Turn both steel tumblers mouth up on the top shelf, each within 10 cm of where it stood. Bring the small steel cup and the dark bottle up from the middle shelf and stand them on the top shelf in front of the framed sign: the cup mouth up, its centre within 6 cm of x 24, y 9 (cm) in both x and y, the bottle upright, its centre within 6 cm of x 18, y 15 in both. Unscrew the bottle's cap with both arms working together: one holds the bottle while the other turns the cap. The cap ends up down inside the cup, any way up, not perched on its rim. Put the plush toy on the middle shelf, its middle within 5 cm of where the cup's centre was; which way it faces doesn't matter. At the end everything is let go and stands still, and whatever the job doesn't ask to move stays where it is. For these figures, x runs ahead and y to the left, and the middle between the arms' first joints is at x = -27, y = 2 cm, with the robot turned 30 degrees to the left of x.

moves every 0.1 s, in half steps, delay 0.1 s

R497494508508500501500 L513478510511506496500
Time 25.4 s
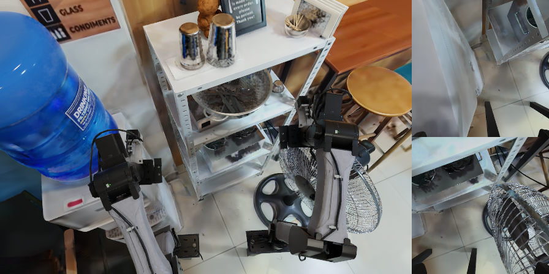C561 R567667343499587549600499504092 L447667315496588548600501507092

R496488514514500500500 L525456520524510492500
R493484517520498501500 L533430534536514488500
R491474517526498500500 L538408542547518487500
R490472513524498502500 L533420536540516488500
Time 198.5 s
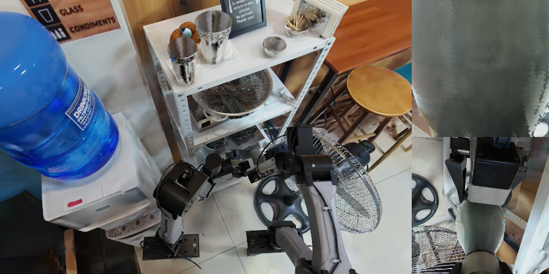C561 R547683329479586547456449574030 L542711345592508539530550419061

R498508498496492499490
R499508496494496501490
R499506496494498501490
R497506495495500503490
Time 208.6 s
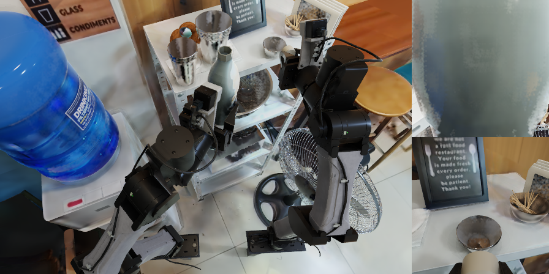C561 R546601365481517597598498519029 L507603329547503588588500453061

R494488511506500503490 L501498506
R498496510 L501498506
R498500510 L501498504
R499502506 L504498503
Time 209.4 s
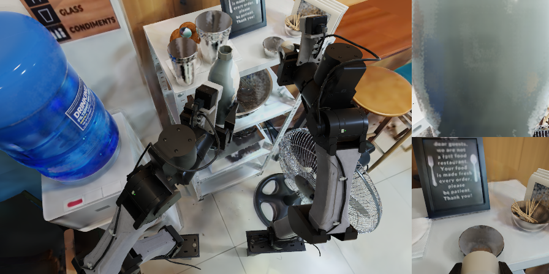C561 R545599367481514597598500519029 L507603330546503589589500454061

L500494498
L498496498
hold
hold
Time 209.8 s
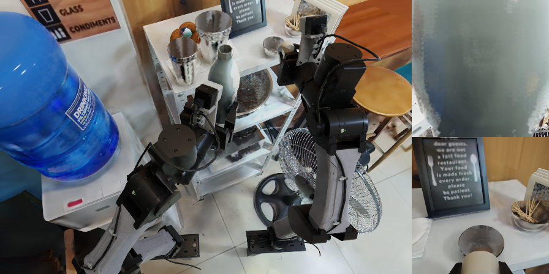C561 R545599367481514597598500519029 L507603330546503589589500454061

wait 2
R497500516
R495498534
R492498547500500500490
R490502547
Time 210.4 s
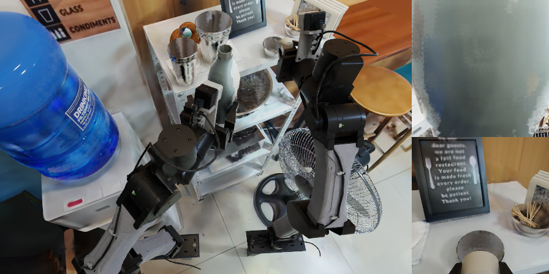C561 R545598371481513597598500519029 L507603330546502589589500454061

R489504541
R491500533
R495498519
R496502515
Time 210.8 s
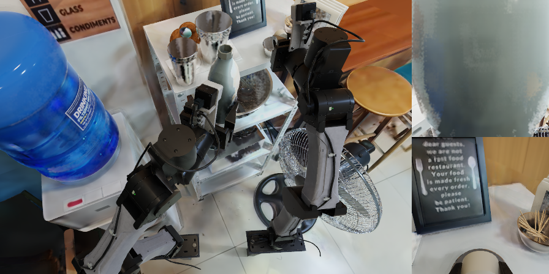C561 R543600379481514597598500520029 L507603330546502589589500454061

R496502514
R497500508
R499498506
R500496502
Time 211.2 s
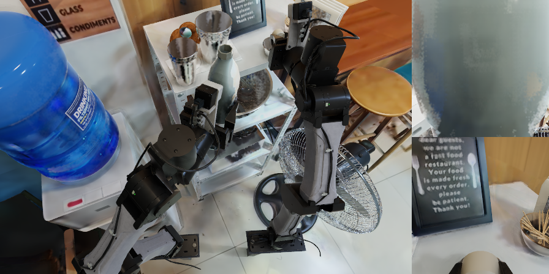C561 R543601381481515597598500520029 L507603330546502589589500454061

R499496504506502501490
R499496506508502501490
R500498500508502501490
R503482484510500502490
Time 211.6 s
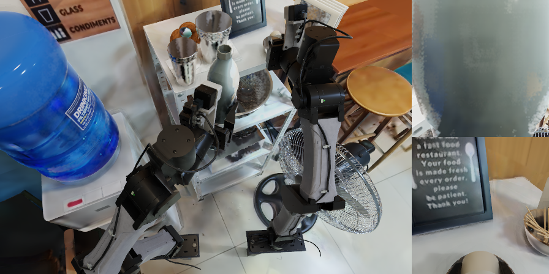C561 R542605385481517597598500519029 L507603330546502589589500454061

R504480476508500501490
R503486478
R503494480504500501490
R503494480
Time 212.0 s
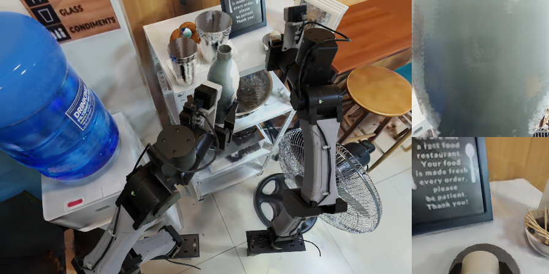C561 R542605385481515597598500519029 L507603330546502589589500454061

R503494482
R503494484
R503494484
R504494485
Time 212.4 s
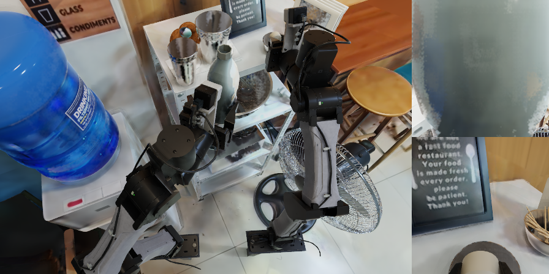C561 R542605384481514597598499519029 L507603330546502589589500454061

R504494485500500500514
R503494484500500500514
R504494486500500500512
R504496488
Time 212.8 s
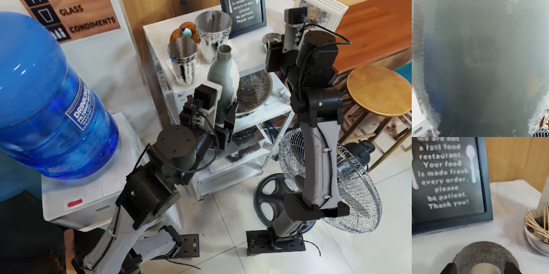C561 R542605384481514597598499519041 L507603330546502589589500454061

R501500492
R500504498
R502506502
R502504502
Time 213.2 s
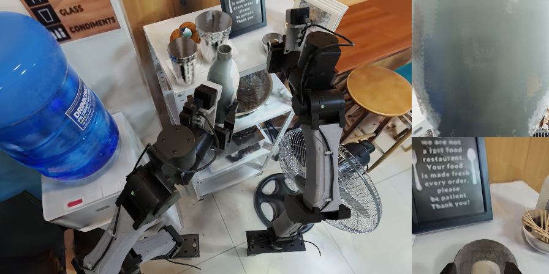C561 R542604382481513597598499519042 L507603330546502589589500454061

R500502502
R498500502
R499500504
hold
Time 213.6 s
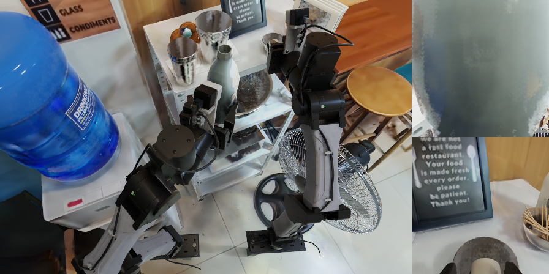C561 R542605382481514597598499519042 L507603330546502589589500454061

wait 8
R502494476498498500500
R504492448496496501500
R510486427496488501500 L503496509500496500490
R516478409498482502500 L506492515500494500490
R531474410504474503500 L521486536502488498490
R532478416506466501500 L536478552503484496490
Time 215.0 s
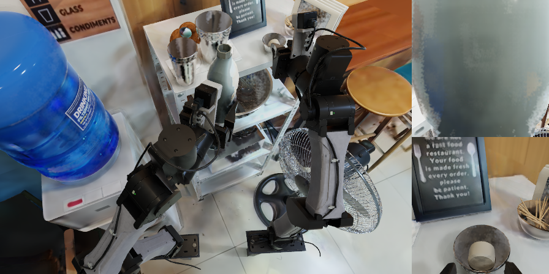C561 R546603375478516596598501522042 L507603331544503590590500456061

R537494433504462499500 L553474561505482495490
R533514448500462498500 L561470562507482493490
R526526464496462497500 L556466554507484493490
R524526465496464499500 L557466548509484491490
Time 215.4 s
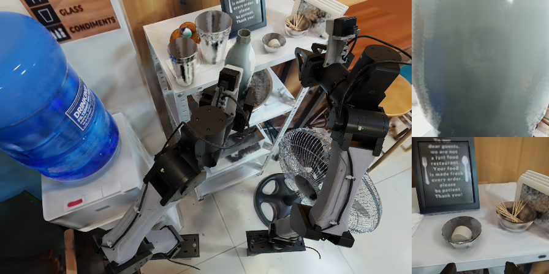C561 R557599366471511595596501529042 L515603340538504592593501462061

R524520461500468498500 L560466542509486491490
R524524465498472500500 L561472536509488493490
R534530465498472500500 L560480546507486495490
R541526458502472500500 L554488553507484497490
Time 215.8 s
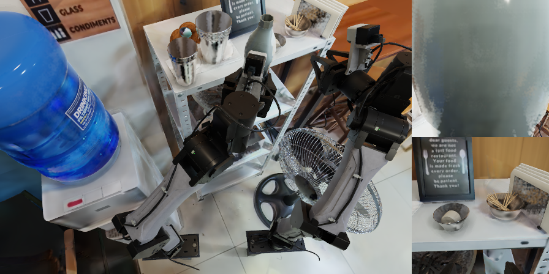C561 R567601362462510592593500538042 L527601349531501595595501469061

R549534461500474502500 L530490568505482497490
R550540467499476504500 L506494574502482498490
R538536478500482502500 L478490577502482498490
R528536488495486503500 L459490577502482498490
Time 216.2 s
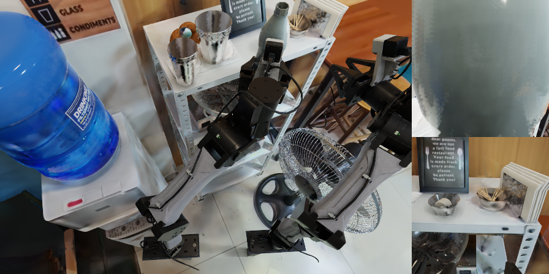C561 R578603356458508590591497542042 L533600359524499597597500476061

R515530496495490505500 L467496555502488500490
R504524499495492505500 L485504546500494502490
R497518495495492505500 L497510542500498502490
R495516495495494505500 L503512545
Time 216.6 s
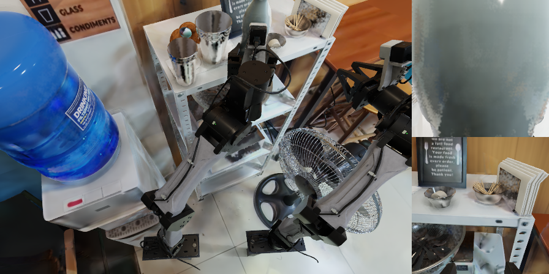C561 R581605356456508590590497544042 L525598368514496599599499486061

R497516495495494505500 L503514543500500502490
R499518496495496507500 L507506532
R498518498495496507500 L513506520
R498512498495498505500 L514506514502506500490
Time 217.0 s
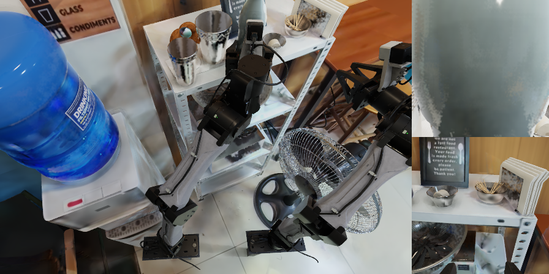C561 R581607356455508589589498546042 L524600374510497599599499490061

R493498493 L512510514
R493494493 L511520518
R495492493 L510524516497504504490
R495492495 L505512509
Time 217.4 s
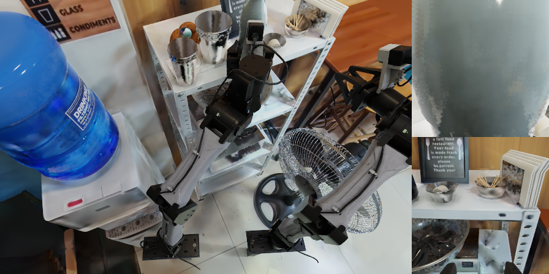C561 R582608356454509588588501547042 L525602376510497599599499490061

R495492495 L504504503
R495492495 L502504500498506502490
R495492495 L502504498498506502490
R496494497 L502504498498506502490
